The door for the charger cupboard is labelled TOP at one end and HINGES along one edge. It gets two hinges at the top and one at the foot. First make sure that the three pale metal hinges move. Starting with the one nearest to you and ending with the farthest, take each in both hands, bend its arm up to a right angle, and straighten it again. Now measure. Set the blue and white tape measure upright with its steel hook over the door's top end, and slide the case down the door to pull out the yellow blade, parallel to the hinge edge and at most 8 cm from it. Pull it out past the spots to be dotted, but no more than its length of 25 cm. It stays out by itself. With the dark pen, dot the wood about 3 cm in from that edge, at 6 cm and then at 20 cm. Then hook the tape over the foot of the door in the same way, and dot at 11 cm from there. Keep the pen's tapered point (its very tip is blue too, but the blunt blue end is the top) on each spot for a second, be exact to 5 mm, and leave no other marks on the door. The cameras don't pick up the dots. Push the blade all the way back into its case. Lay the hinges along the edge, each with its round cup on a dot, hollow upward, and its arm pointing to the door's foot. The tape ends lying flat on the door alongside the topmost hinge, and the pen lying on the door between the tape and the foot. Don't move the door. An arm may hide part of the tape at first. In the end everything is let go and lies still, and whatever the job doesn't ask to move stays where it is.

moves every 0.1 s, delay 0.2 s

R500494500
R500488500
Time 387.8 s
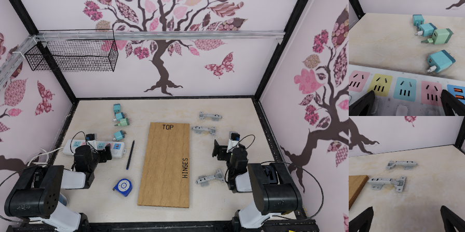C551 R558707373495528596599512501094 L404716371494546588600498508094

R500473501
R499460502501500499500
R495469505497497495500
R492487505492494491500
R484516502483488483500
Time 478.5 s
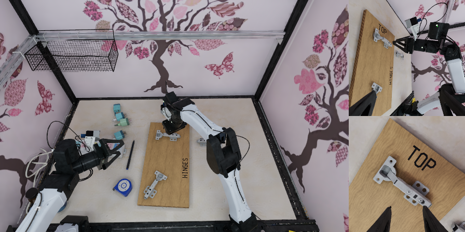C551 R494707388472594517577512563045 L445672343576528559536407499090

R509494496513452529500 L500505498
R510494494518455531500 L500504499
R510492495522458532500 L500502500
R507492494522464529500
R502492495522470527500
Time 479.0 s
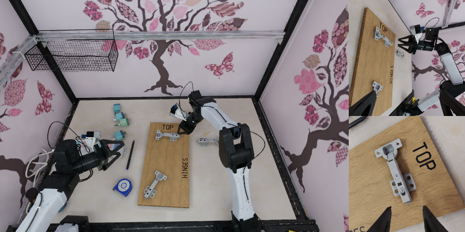C551 R506710390444583506535517592045 L445673342576529558536407500090

R493493493516477522500
R487494491510484517500
R482496491505489514500
R481501489501492511500
R483504487498494510500
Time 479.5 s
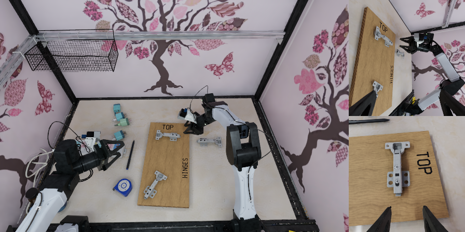C551 R509709393430571508512500599045 L445673342576529558536407500090

R484505486497495509500
R486505485496495508500
R487504485495495508500
R488502485495495508500
R488502485495496508500
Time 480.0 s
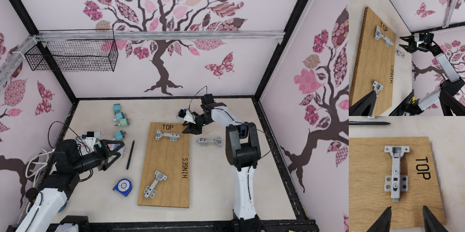C551 R508710393429570509510497599045 L445673342576529558536407500090

R489502485495496508500
R489502485495496508500
R489502485494496508500
R489502484494495508500
R489502484494496508500
R489502484494496507500
R489502484494496507500
R489502484494496507500
R489502484494496507500
R489502484494496507500
R491502486495496507500
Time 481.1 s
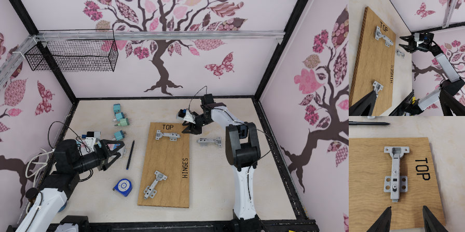C551 R507710393428569509510497599045 L445673342576529558536407500090

R493501489496497506500
R496500494497498504500
R497500496498498503500
R498500496498499503500
R498500496498499503500
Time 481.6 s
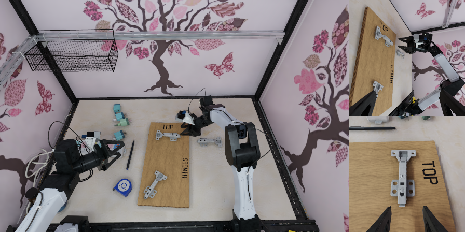C551 R505710390426567506508501600045 L445673342576529558536407500090

R498500497498499503500
R498500497498499502500
R498501497
R499501497
R499501497
R499501497
R499501497
R494501495
R490500493499500501500
R490501493
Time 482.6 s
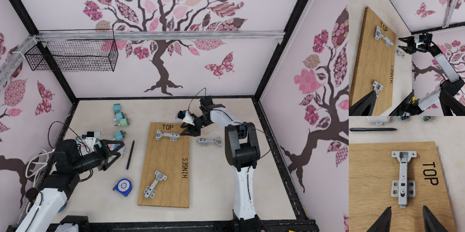C551 R505710390425566505508501600045 L445673342576529558536407500090

R493499496
R488497501
R482499503503503500500
R476506504503502500500
R475512507503502499500
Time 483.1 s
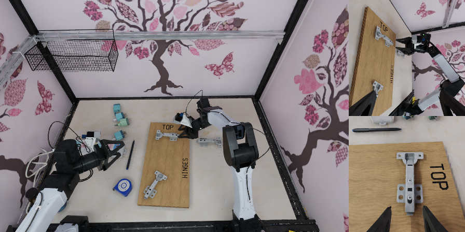C551 R500713387425566502507504600045 L445673342576529558536407500090

R482514511504503499500
R489520513502504498500
R495522511501504498500
R499522508500503497500
R500516507501503497500
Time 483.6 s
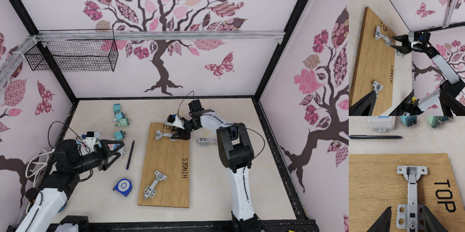C551 R492715387424565503506502600045 L445673342576529558536407500090

R501512506501502498500
R501511505501502498500
R502512504500502498500
R502512504500502497500
R502512503500502497500
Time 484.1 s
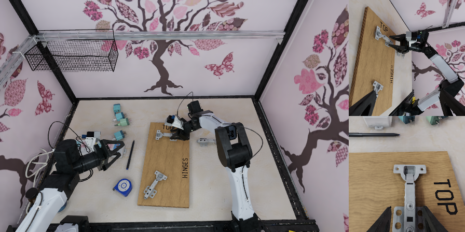C551 R492716388424565504506501600045 L445673342576529558536407500090

R502512503500502497500
R502512503499502498500
R502511503500502498500
R502511503500502498500
R502511503499502498500
R502510503500502498500
R502510504500502498500
R502510504500502498500
R502510504500502498500
R502510504500502498500
R502510504500502498500
R502510503
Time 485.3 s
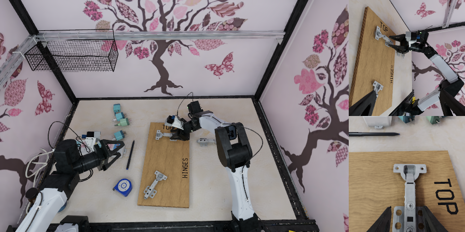C551 R492717388424565505507501600045 L445673342576529558536407500090

R502508502
R501504501
R501502501
hold
R500501501500500499460
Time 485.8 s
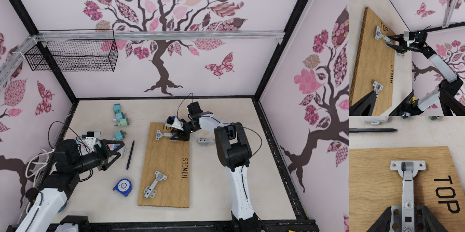C551 R492719389425566505508501600045 L445673342576529558536407500090

R500501500500500499460
R500501500500500499477
R500501500500500499485
R500501500500500499485
R500501500500500499485
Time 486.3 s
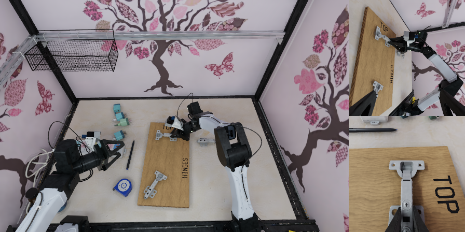C551 R492719389425566506508501600016 L445673342576529558536407500090

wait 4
R500496500
R501491500
R500476500
R500461500
R500457500
R499454501502499503490
R497456502508498506490 L502499501500500499500
R496456502513496509490 L503498503500501498500
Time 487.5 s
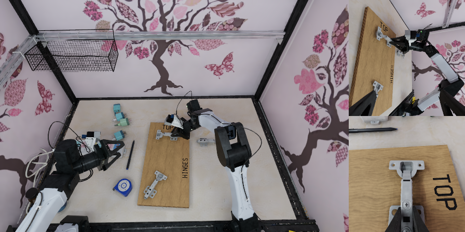C551 R493717389428569504509504600016 L445673342576529558536407500090

R494449503523492514490 L511495508498505492500
R492444502531488518490 L518490514497508486500
R491436501538485522490 L528486516496515479500
R490430500544482525490 L536481515495520474500
R491425496548481526490 L540483506494526473500
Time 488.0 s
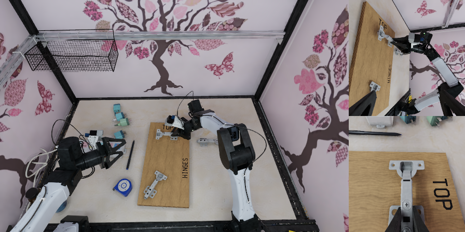C551 R492712386424564508503490599016 L448675347581526552527404506090

R495423493551480526490 L540487497493530474500
R498422486553480525490 L533490487494529479500
R500422481554480523490 L527494480495528484500
R502424474555480522490 L518493479498521490500
R504425469556480520490 L513494481500515494500
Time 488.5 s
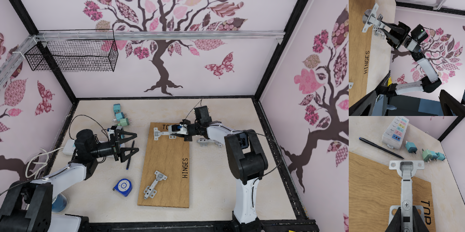C551 R492700380410541516492448585016 L461676350597505522501401517090

R507430462556480519490 L512494486501508497500
R510434458555481517490 L514497491500505498500
R510441459551483515490 L516500496498502499500
R510447462546485513490 L517502499
R508455473537489510490 L513501502
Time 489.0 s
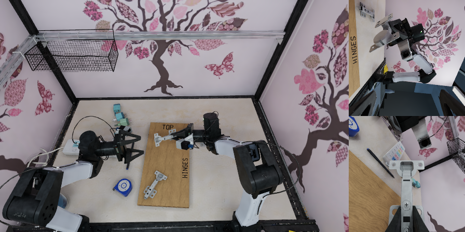C551 R493688367403519514491415552016 L465674346600500510498401515090

R507463482528492508490 L509502504497498499500
R506469490521495506490 L505504505497497500500
R506474493516496504490 L504504504497497500500
R505476494513497503490 L503502503498498500500
R505477495511498503490 L503502502498498500500
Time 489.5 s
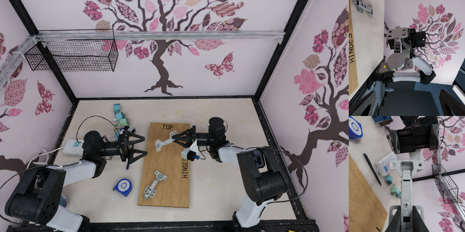C551 R494681360401508508494403525016 L468674346600500508498401515090

R505478496510498503490 L503502502497498500500
R505479496509498503490 L503503502497498500500
R505479496509498503490 L503503502497498500500
R505479496509499503490 L503503502497498500500
R505479496509499503490 L503503502497498500500
R505479497509499503490 L503503502497498500500
R505479497509499503490 L502503502497498500500
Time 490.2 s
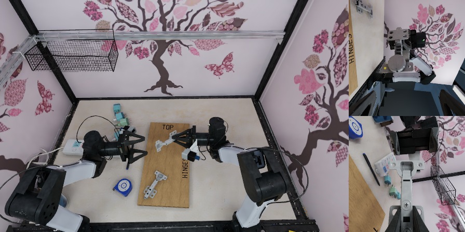C551 R494681359401508507494403523016 L468674346600500508498401515090

R505480496509499503490 L501503502
R505480496509499503490 L500503501
R505480496509499503490 L500503500
R505480497508499503490 L500503500
R505480497508499503490 L500503499
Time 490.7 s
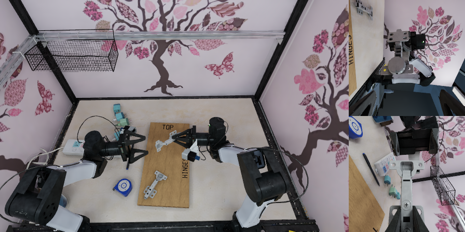C551 R494681359401508507494403523016 L469674346600499510498401515090

R505480497508499503490 L500503499
R505480497508499503490 L500503499
R505480497508499503490 L500503499
R505480496508499503490 L500503499
R505480496508499503490 L501502499
R505481496508499503490 L500502499
R505481497508499503490 L500502499
R505481497507499502490 L500502499
R505481497507499502490
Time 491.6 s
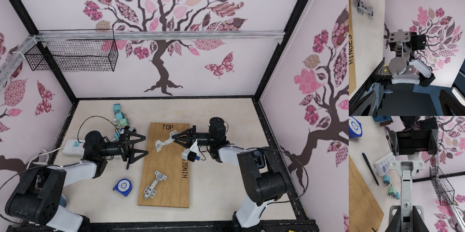C551 R494680359401507507494403522016 L469674346600500510498401517090

R505481497507499502490
R505480497507499503490
R505480497508499503490
R505480497508499503490
R507471496511498504490
R510463494514497505490
R509464494513498505490
R508467495512498504490
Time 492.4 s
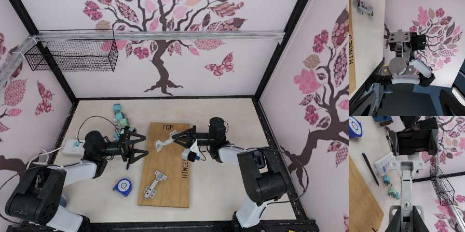C551 R495680359401507507495402521016 L469674346600500510498401517090

R503482496507498502490
R500495499502499501490
R501495499
R502494500
R502493500503500501490
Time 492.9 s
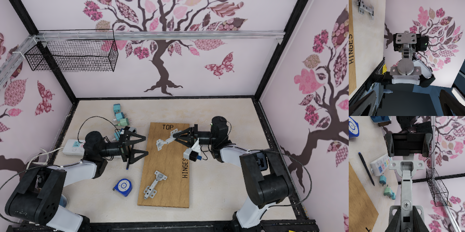C551 R496677359400506507496402518016 L469674346600500510498402517090

R502493500503500501490
R503493500503500501490
R503493500503500501490
R503493500503500501490
R503492500503500501490
R502492500503500501490
R502493499503500501490
R502493499503500501490
R502493500503500501490
R502493500503500501490
R502493500503500501490
R502493500503500501490
R502493500503500501490
R501493499503500501490
R501493499503500501490
R501493499503500501490
R501493499
R501493499
R501493499
R501493499
R501493499
R501494499
R501494499
R501496499
R501497499
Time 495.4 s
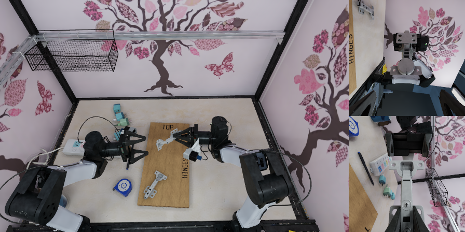C551 R496676359400505507496401516016 L469674346600500510498402517090

R501498499
R501498499
R500500499 L503500501
R500502500 L506501502
L514501504
R500503500 L520501507501499499500
R500503500 L525499509
R500504500 L527494512503498498500
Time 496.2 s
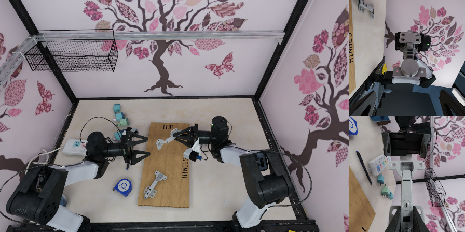C551 R496676359400504507497401514016 L473676345600501508499402520090

R500504500 L524489512505498498500
R500504500 L521487512505498498500
R499504499 L515488511505497498500
R498504498 L513489508505498499500
R496504496 L510490508504498499500
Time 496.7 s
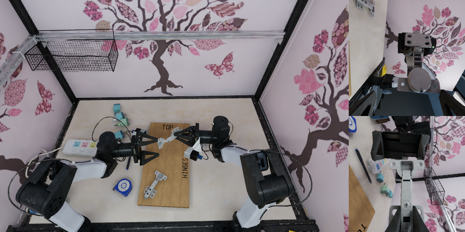C551 R497675360401504509497401514016 L481678347600501508499402521090

R495504495 L507490508504498499500
R495504495 L504491509504498499500
R495504495 L504492508504499499500
R495504495 L503492508504499499500
R495504495 L503492508504498499500
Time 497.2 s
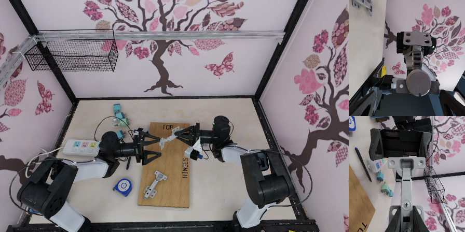C551 R497675361401504510497401515016 L483677346600501508499402520090

R496504495 L503492508504498499460
R496504495 L503492508504499499460
R497500497 L503496507502499500460
R498496500 L502500505500499501460
R502496504 L502498505501499500460
R503496505 L502497504502499500467
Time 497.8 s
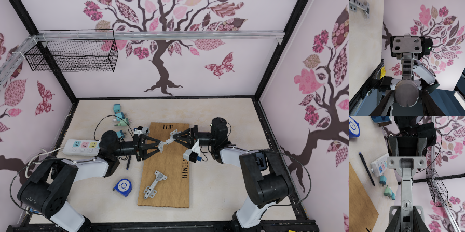C551 R495677358400505507496402517016 L483676347600500509498402518034

R503496505 L502497504502499500467
R503496505 L502497504502499500467
R503496505 L502497504
R503496505 L502497504
R503496505 L502497504
R502496504 L502497504
R501497503 L501497503
R500497502 L501497503
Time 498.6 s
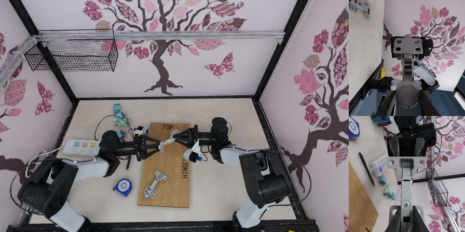C551 R496677358400505507496401517016 L483676348600500510498402518034

R501498502 L500498502
R501498502 L500498502
R500498502 L500498502
R500498502 L500498502
R500498502 L500498502
R500498502 L500498502
R500498502 L500498502
R500498502 L500498502
R500498502 L500498501
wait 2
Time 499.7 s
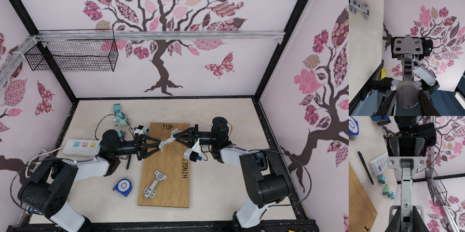C551 R496677359400505508497401516016 L484675348600500510498401517034

hold
L500499500500500500540
L500500500500500500540
L500500500500501500540
R500503499 L500500499500501500519
R500504498 L500500498500501500514
R500504499 L499499497500501500506
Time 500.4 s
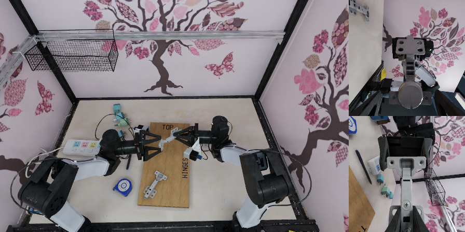C551 R496675360400504508497401514016 L484675349599500511498401517084

R500504499 L499499497
R500504499 L499499497
R500504498 L499499497
R500504498 L499499497
R500504499 L500499497
R500504499 L499499497
R500504499 L499499498
R500504499 L499499498
R500504498 L499499498
R500503499 L499499498
R500503498 L499499498
R500503498 L500499498
R500503498 L500499497
R500503498 L500499498
R500503498 L499499498
R500503498 L499499498
R500503498 L500499498
R500503499 L500499498
L500499498
L499499498
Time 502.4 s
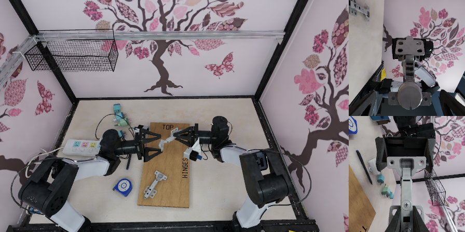C551 R496676359400504508497401515016 L484675349599500511498401517089

L499499498
L500499498
L500499498
L500499498
L499499498
L499499498
L500499498
L500499498
L496499498
L492499497
L483499496
L474500495
L467500493
L467499491
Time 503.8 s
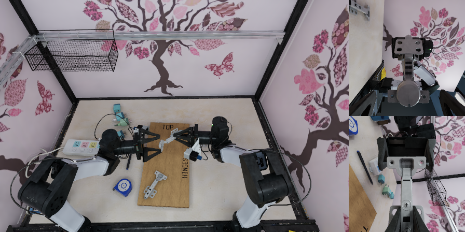C551 R496676359400504507497401515016 L482676349599500511498401517089

L475498490501503499500
L482498490501503499500
L490499491500503499500
L494499492
L496499494
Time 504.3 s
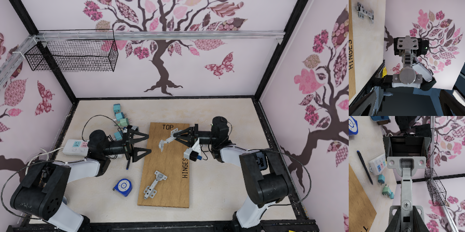C551 R496676359400504507497401515016 L471676349599500511498401517089

L496499495
L496500495
L496500496
L496500496
L496500496
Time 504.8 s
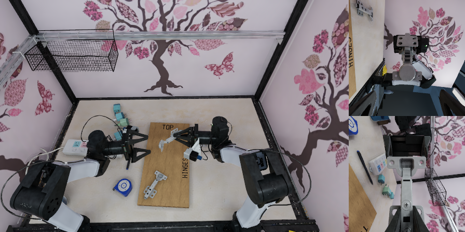C551 R496676359400504507497401515016 L471675348600499509498401516089

L496500496
L496500496
L496500497
L496500497
L497499497
L498499497
L498500497
L498500498
L498500498
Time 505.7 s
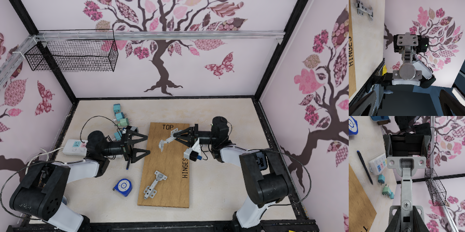C551 R496676359400504507497401515016 L471675348600499509498401516090

L498500498
L498500498
L498500498
L498500498
hold
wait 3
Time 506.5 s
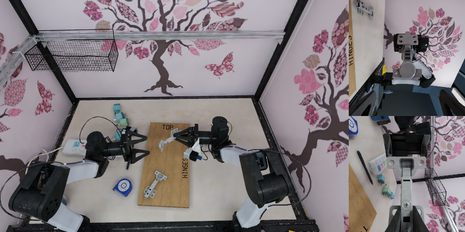C551 R496676359400504507497401515016 L470675347600499510497401517090

R500501500 L503500499500498500500
R500502500 L505500497500495500500
L511500494499491501500
L517500494499488501500
L523501499499488502500
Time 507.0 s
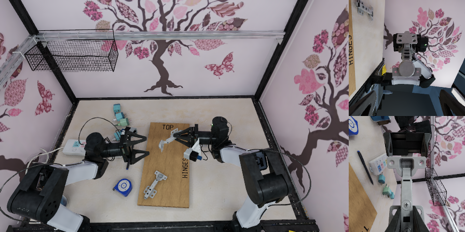C551 R496677359400505507497401516016 L470675345599499512497401517090

L524505507499489502500
L525508514498491502500
L526507516498493502500
L525505517499495502500
L524502517501496501500
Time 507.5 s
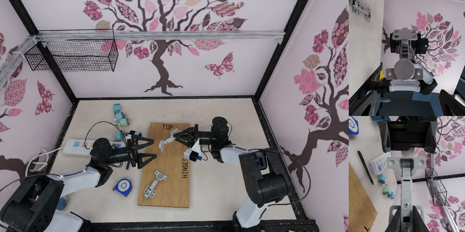C551 R496677359400505507497401516016 L480675343598500520496402518090

L518501514502496501500
L514501512501497501500
L509500509502498501500
L507499509
L507501507
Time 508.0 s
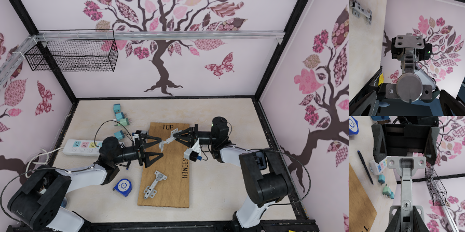C551 R496677359400504508497401515016 L485675345598501522496402519090

L507501507
L507501506
L507501506
L506501506501499501460
L507501506501499501460
L507501506501499501460
L507501506502499501460
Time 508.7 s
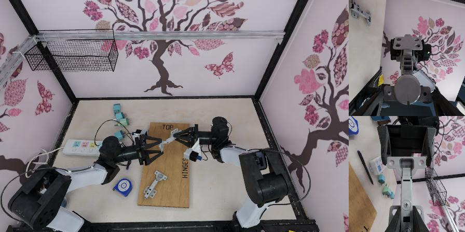C551 R496677359400504508497401516016 L485675346597501522496402518062

L506501506502499501460
L506501506502499501460
L506501506
L507501506
L507501506
L506500505
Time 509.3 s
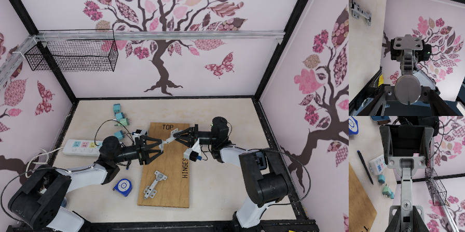C551 R496677359400505508497401515016 L485675346597501523496402518062

L506500504
R499500498 L506500503
L506500504
L506500504
L506500503
R499500498 L506500504
L506500504
L506500503
L506500503
L506500504
L506500504
L506500504
L506500504
L506500503
R499499498 L506500503
R499499497500500499490 L506500503501498501490
R500499497500502499490 L506500502501497501490
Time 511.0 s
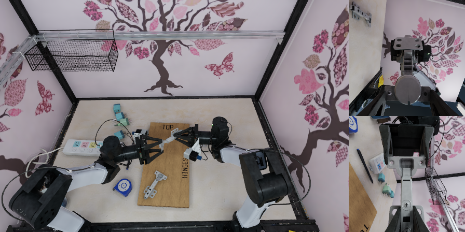C551 R496677360400505509497401515016 L485675346597501523496402518062

R501499495500506499490 L506500502501493502490
R501498493500509498490 L507499500501490502490
R501497490501513498490 L506498498501486503490
R500496488501515497490 L505498497501483503490
R499496487501518496490 L504499498501479504490
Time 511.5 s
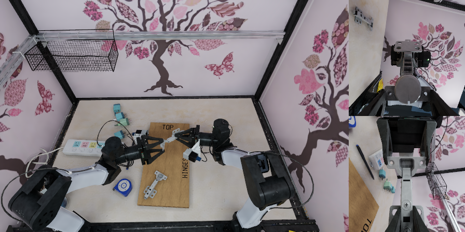C551 R498677360402506517497401516016 L486676347595502530497402519062

R499496487501521496490 L504499500501476504490
R498497487501523495490 L504500500501474505490
R497498487501523495490 L503501500501473505490
R497499487501523495490 L502502500500473505490
R496500486501522495490 L503503500500474506490
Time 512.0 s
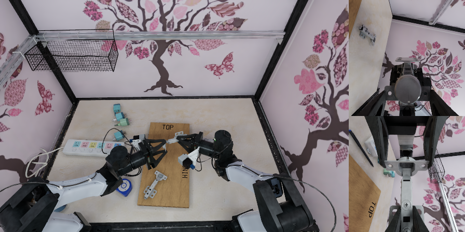C551 R499676356411510544497401516016 L489675346583507555496402518062

R497500487500521495490 L503503500500477506490
R496496488501520496490 L505498501501478505490
R496491490503517498490 L507492501502482502490
R497490493503511499490 L509490502502489501490
R496491495502504501490 L509491501501495500490
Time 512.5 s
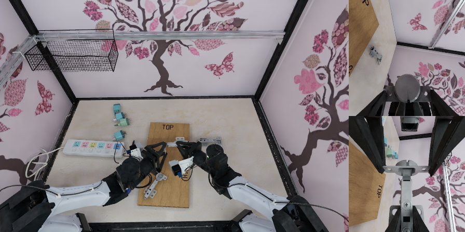C551 R499678351431517570494402518016 L488678346558513581499401517062

R495491496 L509490500
R495491496502498501490 L510490499
R495491496503498501490 L510490499502502498490
R495491496503498501490 L510490499502503498490
R495491496503498501490 L510489499502503498490
